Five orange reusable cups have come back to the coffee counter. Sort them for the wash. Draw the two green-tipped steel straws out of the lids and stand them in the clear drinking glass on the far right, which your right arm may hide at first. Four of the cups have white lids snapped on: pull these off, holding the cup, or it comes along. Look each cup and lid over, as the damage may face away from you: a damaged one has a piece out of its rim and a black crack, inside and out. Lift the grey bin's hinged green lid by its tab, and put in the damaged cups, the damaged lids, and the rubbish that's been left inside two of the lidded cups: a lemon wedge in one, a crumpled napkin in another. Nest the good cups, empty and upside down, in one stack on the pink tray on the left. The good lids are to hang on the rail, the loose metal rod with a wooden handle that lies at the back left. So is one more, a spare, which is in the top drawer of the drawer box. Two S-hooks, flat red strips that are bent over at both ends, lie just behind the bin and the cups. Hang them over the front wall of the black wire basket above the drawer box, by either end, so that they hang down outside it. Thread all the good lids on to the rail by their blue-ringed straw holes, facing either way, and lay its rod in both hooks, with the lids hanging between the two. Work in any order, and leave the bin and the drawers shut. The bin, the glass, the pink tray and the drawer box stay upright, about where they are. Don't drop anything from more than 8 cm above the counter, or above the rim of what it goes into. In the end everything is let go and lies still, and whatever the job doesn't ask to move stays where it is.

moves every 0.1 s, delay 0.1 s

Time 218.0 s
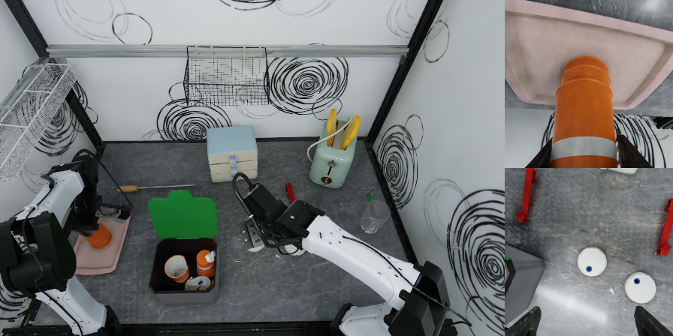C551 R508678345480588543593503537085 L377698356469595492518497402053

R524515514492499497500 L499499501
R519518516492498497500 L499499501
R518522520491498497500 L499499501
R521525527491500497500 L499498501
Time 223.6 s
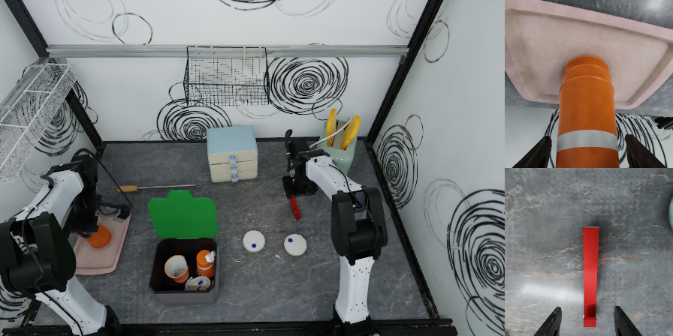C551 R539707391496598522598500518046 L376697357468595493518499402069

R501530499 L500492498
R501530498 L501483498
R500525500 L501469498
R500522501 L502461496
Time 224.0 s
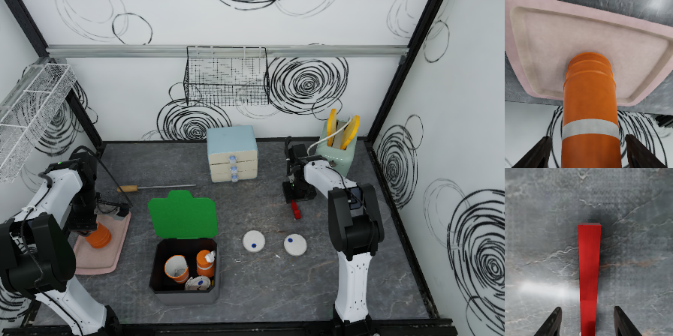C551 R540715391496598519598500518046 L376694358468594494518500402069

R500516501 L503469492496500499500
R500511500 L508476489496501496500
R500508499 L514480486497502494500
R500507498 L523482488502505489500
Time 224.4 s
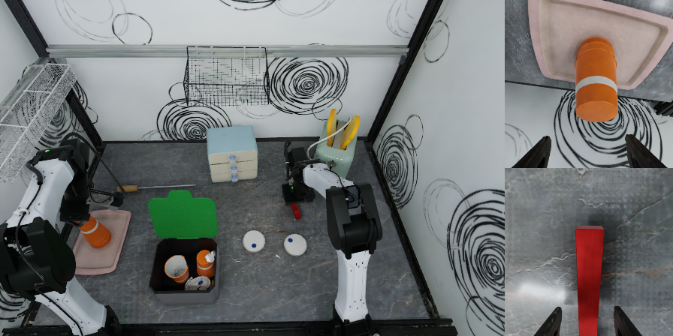C551 R539718392496598520598500518046 L376683359467594497518503402069

R500507497 L530482490507506485500
R500507496 L537483491510508480500
R501507496 L541485493512508477500
R501507496 L545489493511509475500
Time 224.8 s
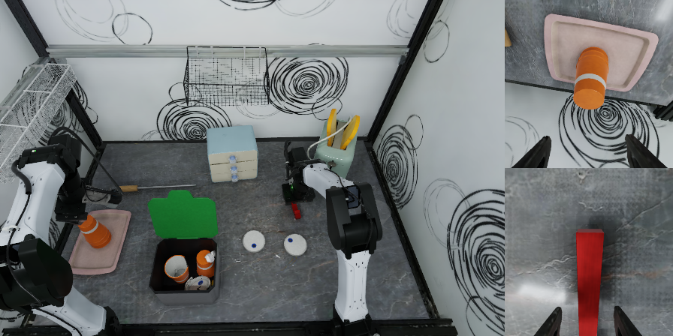C551 R539718392496598521598500518046 L382674356477597508514512402069

R500507496 L547491493511510473500
R501507496 L550491495509511473500
R501507496 L552489496509511473500
R501507496 L543494498506509478500
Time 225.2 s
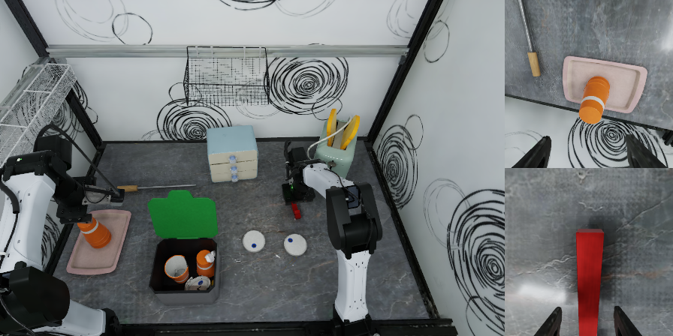C551 R539718392496598521598500518046 L394667354498597524509524403069

R500507496 L545493498504508478500
R501507496 L548491498503508477500
R500506496 L546491499502507478500
R500505497 L548486499502507477500
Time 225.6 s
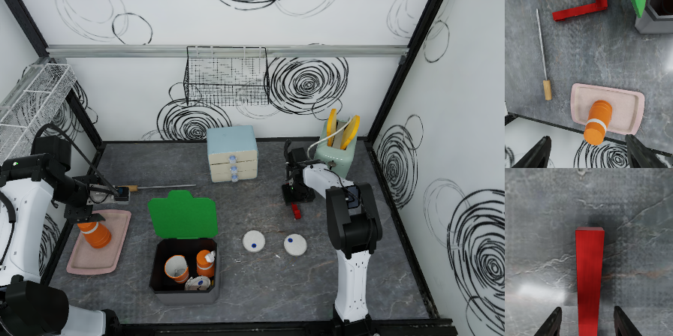C551 R539718392496598521598500518046 L404663354516594529505529404069

R500505497 L550482500502506477500
R500505497 L551479501502506476500
R500505497 L552478500500505476500
R500504497 L552478500499505476500
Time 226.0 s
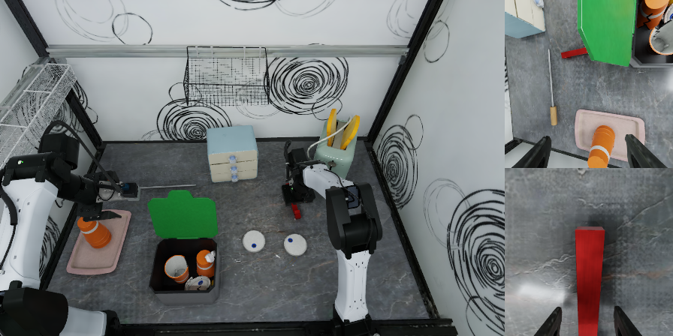C551 R539719392496598521598500518046 L417658354534589531503532405069

R500503498 L553478500498506476500
R500503498 L540485501497504481500
R500502498 L538486502495503482500
R500502498 L537488503494503482500
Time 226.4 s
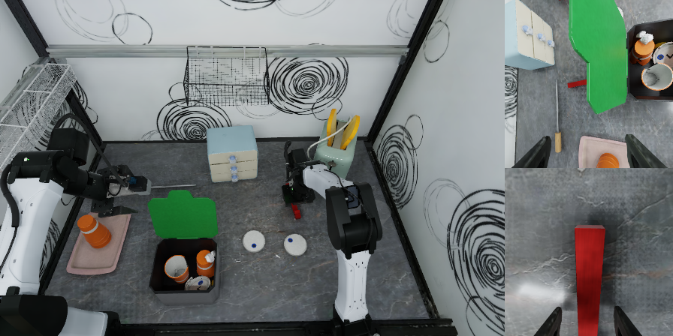C551 R539719392496598521598500518046 L429651353549582530502533406069

R500503498 L538488503494504482500
R500502498 L533491503494503484500
R500502498 L528492504495503486500
R500502498 L525493505495503488500
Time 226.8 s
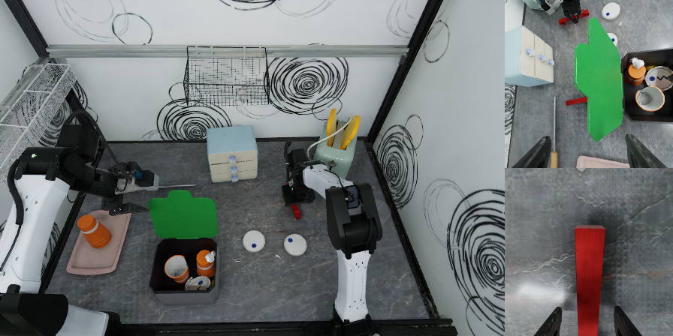C551 R539719392496598521598500518046 L437648353558577526502530405069

R500502498 L523494506496502489500
R500502498 L521495506496502489500
R500502499 L519496506496502490500
L516496507497502491500
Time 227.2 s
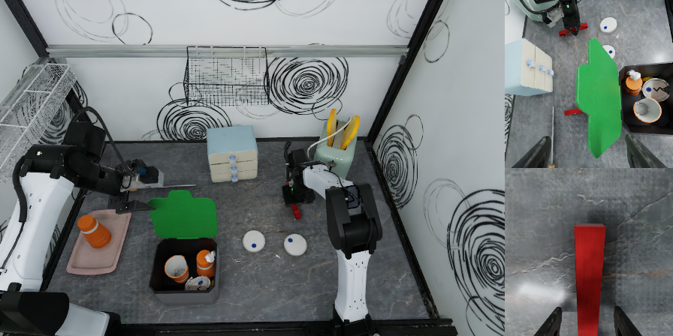C551 R540719391496598520598500518046 L442646352563574523502528404069

L516496507497502491500
L517496506498502491500
L517497506498502491500
L515498506498502492500
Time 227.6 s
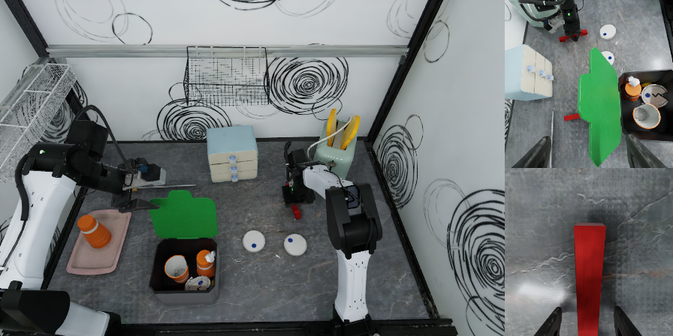C551 R540719391496598520598500518046 L444645353566572522502527404069

L511499506498501493500
L510500506497501494500
L509500506497501494500
L509500505498502495500
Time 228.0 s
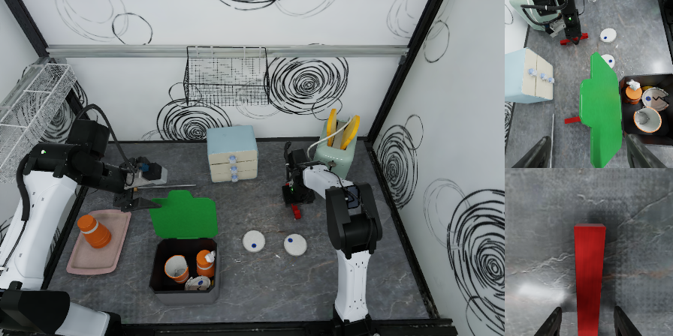C551 R539719391496598521598500518046 L445644353567571522503527404069

L509501505498502495500
L509501505498502495500
L509501505498502495500
L509501505498502495500
L509501505497501495500
L509501505498501495500
L507501505498501495500
L506500504499501496500
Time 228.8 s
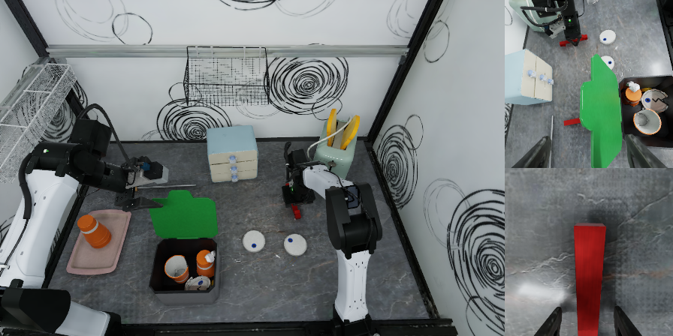C551 R540720391496598520598500518046 L446644353567571521503527404069

L505501504498501496500
L505501504498501496500
L505501504498501496500
L505501503499501496500
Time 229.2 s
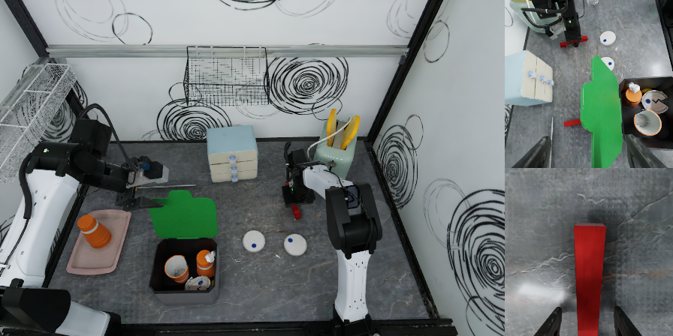C551 R540720391496598520598500518046 L446644353568570521503526404069

L505500503499501497500
L504500503499501497500
L504501503499501497500
L504501503499501497500
L504501503499501497500
L504500503499501497500
L504501503499501497500
L504501503499500497500
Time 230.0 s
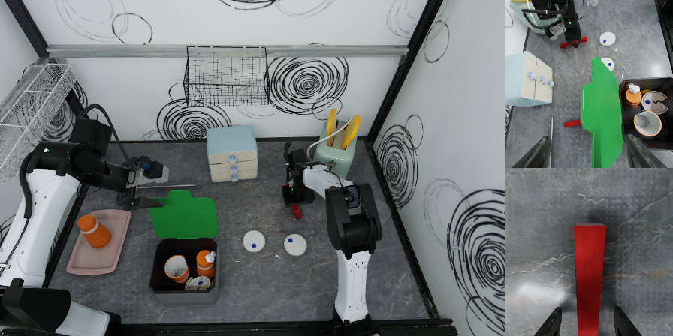C551 R540720391496598520598500518046 L447644353568570521503526404069

L504501503
L503501503
L503501502
L503502502
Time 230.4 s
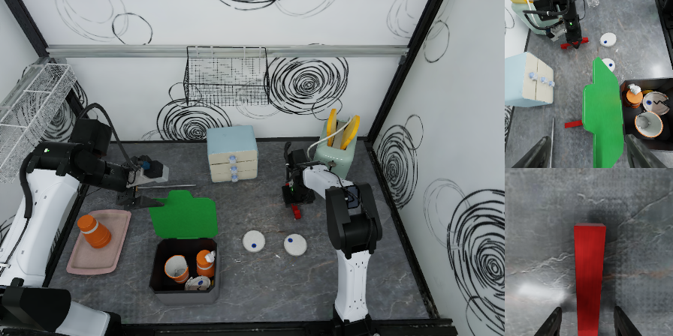C551 R540720391496598520598500518046 L447644354569569521503527404069

L503502502
L503502502
L503502502
L503502502
L503502502
L502503501
L501503501
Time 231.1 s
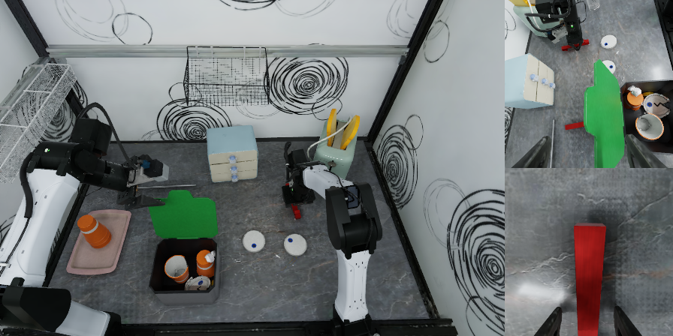C551 R540720391496598520598500518046 L447643354570568521503527404069

L501503500
L501503500
L500503500
L500503500
R500500500499500500460 L505508501499501500475
R500500500499500500460 L509513502499501500475
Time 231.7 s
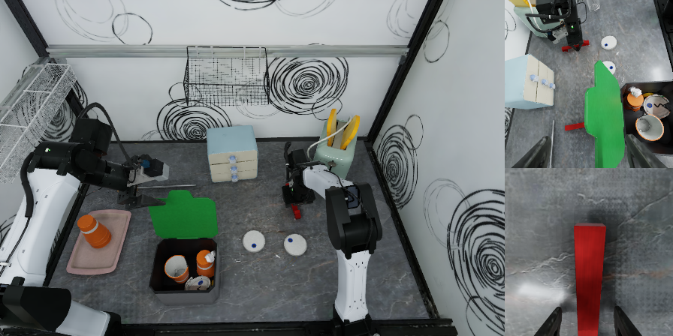C551 R540720391496598520598500518035 L447643354570568521503527404064

R500500500499500500476 L513517503499500500486
R500499500499500500483 L515517505
R500490500500500500483 L515515506
R500481499501500500483 L514512507503498501500
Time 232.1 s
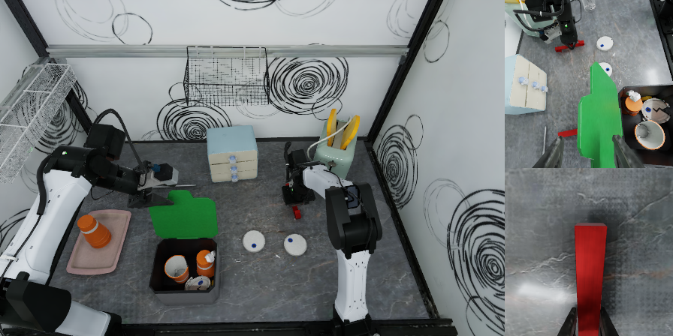C551 R540720391496598520598500519018 L452650355571568517502522402045

R498466500502500500490 L509508507504498502500
R495452501505501500490 L505505507505498502500
R495449503507501501490 L501503505504497502500
R490440505512502502490 L499502503503497503500
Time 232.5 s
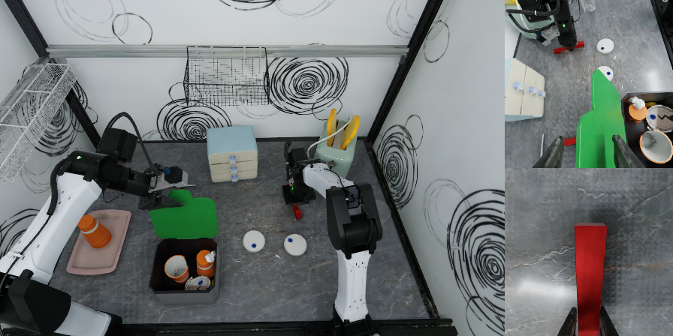C551 R540717390496598518598500518018 L456653356572567517502522403045

R485437506515502502490 L497500502503498503500
R482435507517503502490 L496498501504498503500
R479434509520504503490 L496498501504498503500
R479435510522505504490 L496499500503498503500
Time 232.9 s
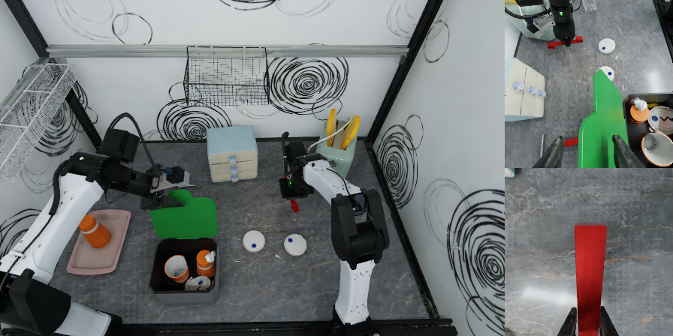C551 R535704390494596527598501518018 L457654357572567517502523403045

R480437511522505504490 L496499500503499503500
R479438511524506504490 L496500499503499503500
R479440511524506504490 L496500499503499503500
R480442511524507504490 L496500499502499503500
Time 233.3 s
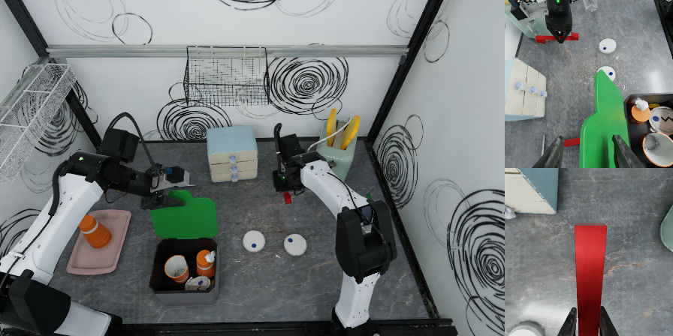C551 R528691391492590543599501516018 L457654357572567518503523403045

R481441510524507505490 L496500499503499503500
R482440510525507505490 L496499500503499503500
R483441510524507505490 L496499500503499503500
R482438510525507506490 L496499499503499503500
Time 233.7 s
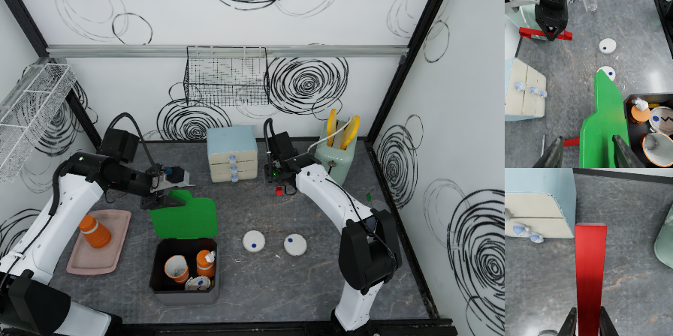C551 R520680393491582557599501514018 L457654357572567518503523403045

R482436510526508506490 L496500499503499503500
R483434510526508507490 L496499500503499503500
R482429510527508507490 L496499500503499503500
R482424511528508508490 L496499500503499503500
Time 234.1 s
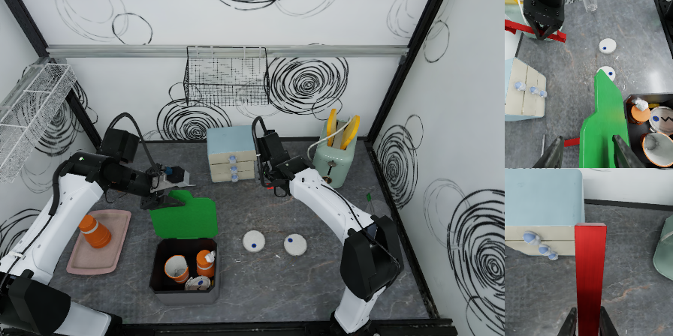C551 R513671393492572569599500511018 L457654357572567518503523403045

R483422511529508509490 L496499500503499503500
R484418515531507509490 L496499500503499503500
R492429513525507509490 L497499499502499502500
R492426516527507509490 L498499499
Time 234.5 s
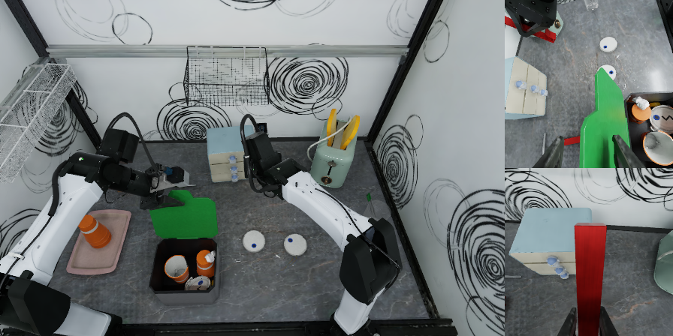C551 R506661396493559580600501509018 L456654357571568519503524403045

R494432515525506508490
R494434521526505508490
R495439525526504507490
R497443528525504506490
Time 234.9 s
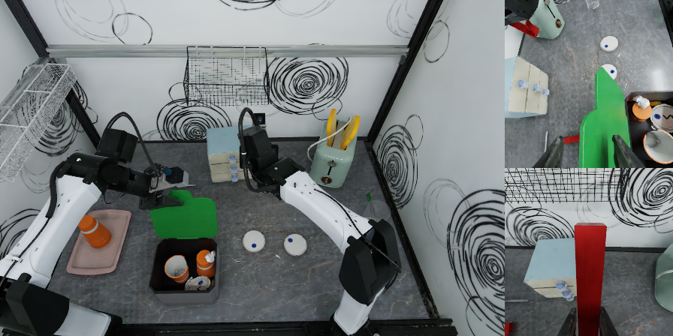C551 R504650400493545589600504506018 L456653357571568520503525403045

R499452523521503505490
R500456521519503505490
R503457519518503505490
R505458519517503505490
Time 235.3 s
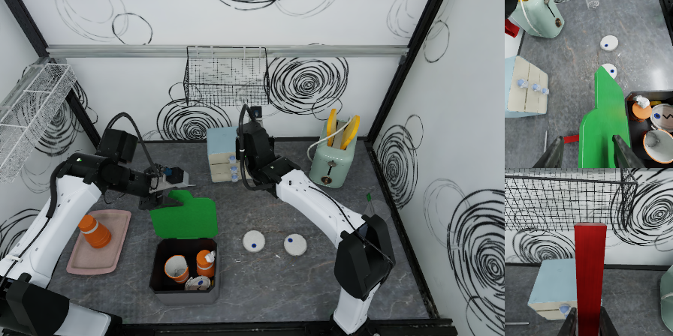C551 R501646405492534594600504507018 L456654357570568520503525403045

R505459517516503505490
R504460515515503505490
R504461511514502505490
R504462510513502505490
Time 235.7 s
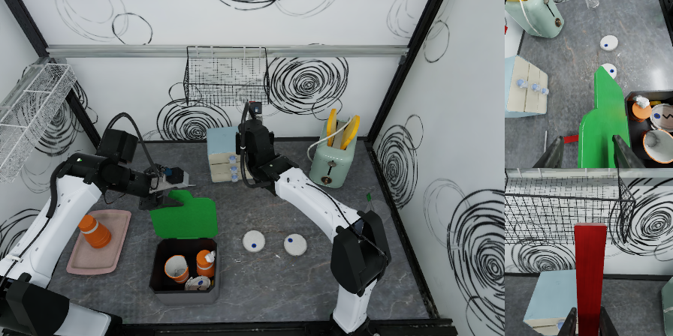C551 R501644410493528596600504507018 L456654357570568520503525403045

R505463511513502505490
R505464512513502505490
R504467510512502504490
R504467506511502504490
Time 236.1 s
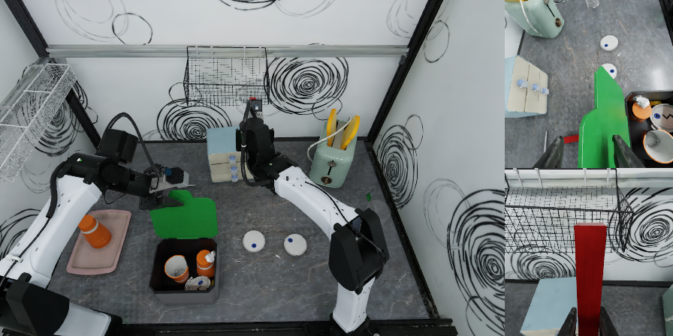C551 R502642412493524597600504506018 L456654357570568520503525403045

R503467504510501505490
R504467503510501505490
R504468502509501505490
R504468502509502505490
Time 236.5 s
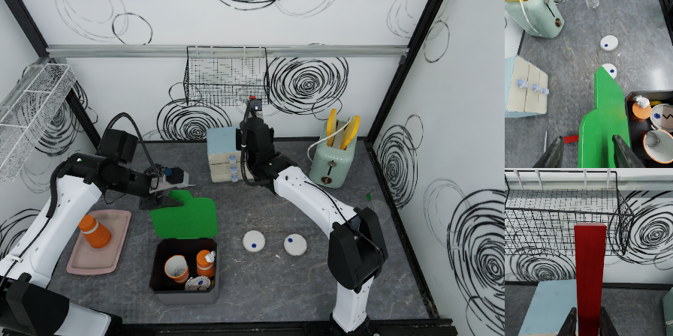C551 R502642413493523597600503506018 L456654357570568520503525403045

R504469502509502505490
R504469502509501505490
R504469502509501505490
R504470502508501505490
R504470502508502505490
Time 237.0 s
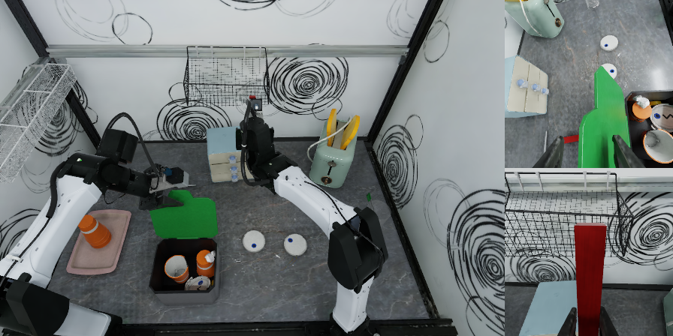C551 R502641413493522597600504506018 L456654357570568520503525403045

R504470502508502505490
R504470502508501505490
R504471502508501504490
R504471502508501504490
R504472502508502504490
R504472502508502505490
R504472502508501505490
R504471502508502505490
R504472502508502505490
R504472502508502505490
R504472502508502505490
R504471502508502505490
R500500500500500500490
R500500500
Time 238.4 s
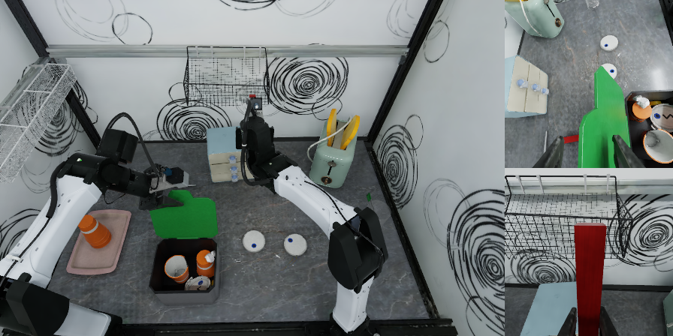C551 R501640413493521597600504506018 L456654357570568520503525403045

hold
hold
R501497499
R501496499
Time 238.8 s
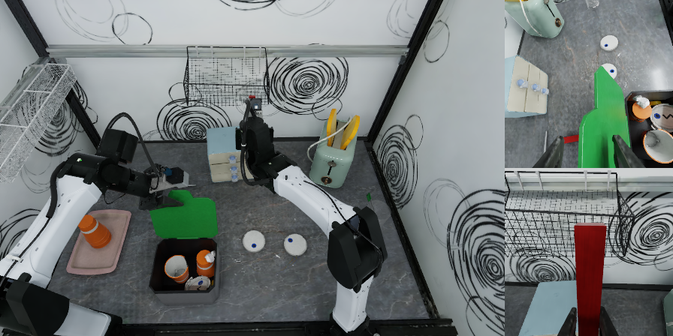C551 R501642413493523597600503506018 L456654357570568520503525403045

R501495499
R501495499 L499500500
R501495499
R501495500
R501495499
R500495499
R501495499
R501495500
R501495500
R501495499
R501495499
R501495499
R501495500
R501495499
R501495499
R501495499
R502488500503500502490
R503476501507501504490
R504469501509502505490
R504469501509502505490
R504471501508502505490
R505475500507502504490
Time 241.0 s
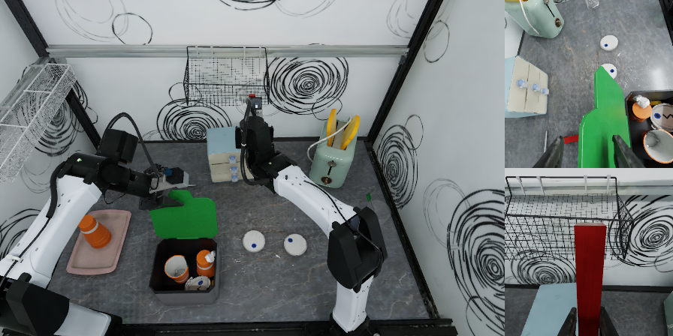C551 R501640414493521598600504506018 L456654357570568520503525403045

R505477500506502503490
R505478500506502503490
R505479500506502503490
R505479500506501503490
R505479500506502503490
R505479500505502503490
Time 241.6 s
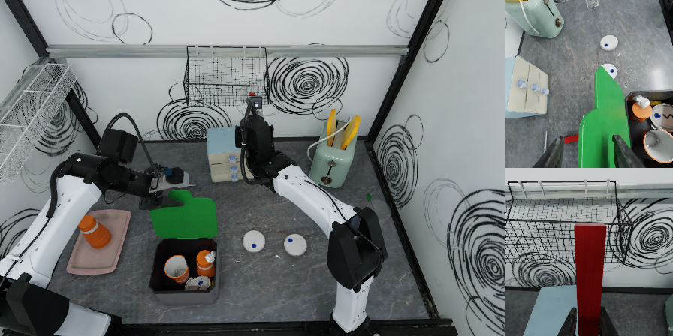C551 R501639414493520598600505506018 L456654357570568520503525403045

R505480499505501503490
R505480499505501503490
R505481499505501503490
R504481499505501503490
R504481499505501503490
R504481499505501503490
R504481499505501503490
R504481499505501503490
R504482499505501503490
R504483499504501502490
R503485498503501502490
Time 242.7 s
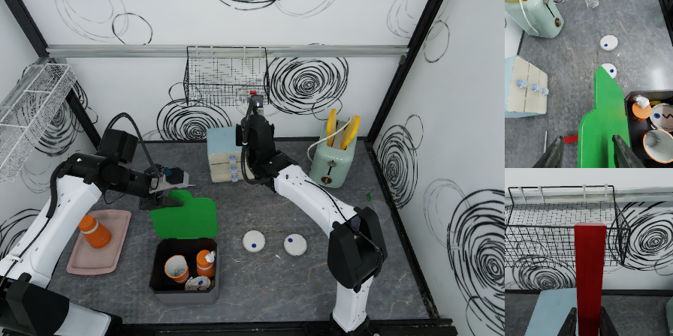C551 R502638414493518598600506506018 L456654357570568520503525403045

R503487498503501501490
R503489497
R503490497
R503491497
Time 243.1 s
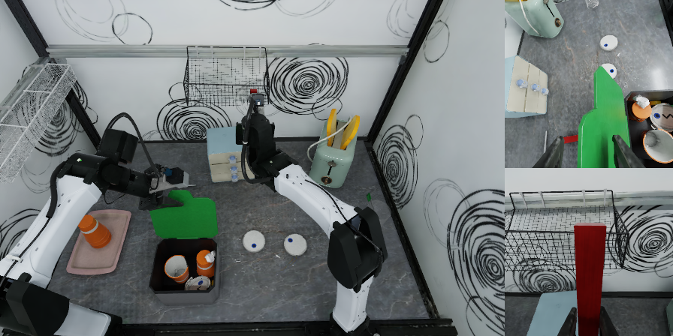C551 R502636414493517598600507506018 L456654357570568520503525403045

R502491497
R502491497
R502491497
R502491497
R502492497
R502492497
R501493498
R501495498
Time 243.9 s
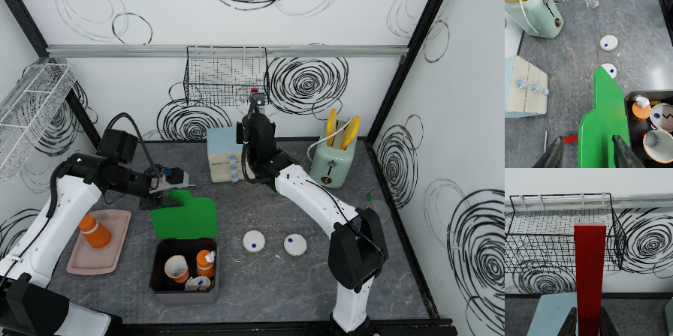C551 R502635414494516599600507505018 L456654357570568520503525403045

R500497499
R500497499
R500497499
R500497499
R500497499
R500497499
R500497499
R500497499
R500498499
hold
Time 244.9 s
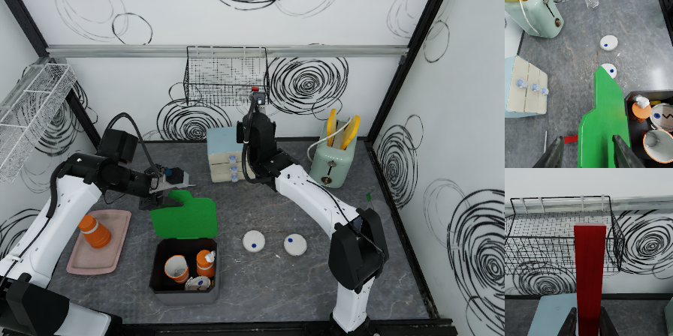C551 R502634414494515599600507505018 L456654357570568520503525403045

hold
hold
hold
R499502508 L500499493502499502481
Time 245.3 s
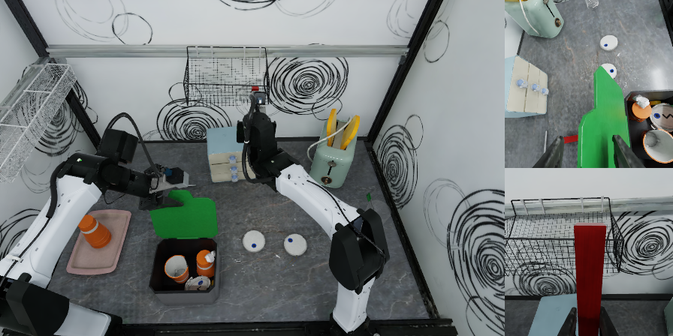C551 R503634414494515599600507505018 L456654357570568520503525403045

R499502516499501500490 L500497485505499504481
R498504531499502500490 L500496474508497507489
R497517544496504499490 L499494469512496510500
R496535548492503496490 L498498467513494511500
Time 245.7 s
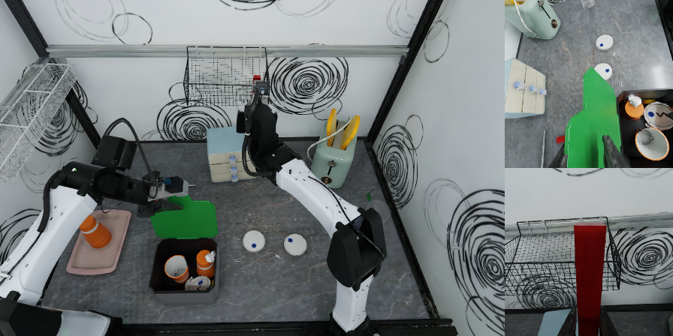C551 R503624417495507600599511504018 L457653349569569522501529404027

R495546545489503495490 L496502469513491512500
R495546536489501495490 L495508473513489513500
R495539531491500496490 L495511476513487513500
R496537526492500496490 L494514479514486512500
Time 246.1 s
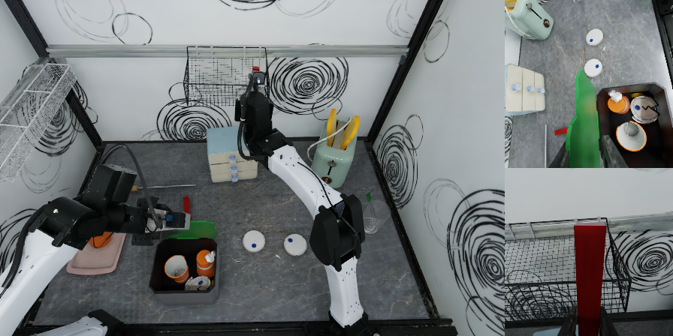C551 R502628429499509600599510500018 L458653333562572530496541409026

R496537525492499497490 L493515482515484511500
R495538519492499497490 L492516487516483510500
R495538514492499496490 L493516491516481509500
R495536510492498496490 L493516496516480507500
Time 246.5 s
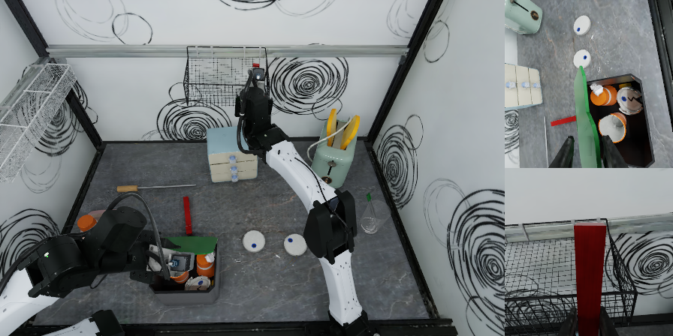C551 R502628434500509600599510499018 L458660318553575539491550414026

R495533509493498497490 L494515498517479505500
R495533509493498497490 L493519500518478505500
R496533509493499497490 L494521499519477505500
R496533509493499497490 L492524500520477504500
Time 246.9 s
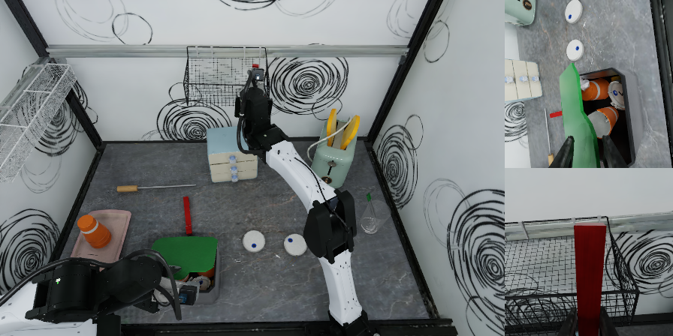C551 R502629434499510600599510500018 L458669310544575549490559420026

R496533509493499497490 L492525501521477503500
R496533509493499497490 L492525505521478502500
R496533509493499497490 L492520507521479500500
R496533509493499497490 L494509511518483497500
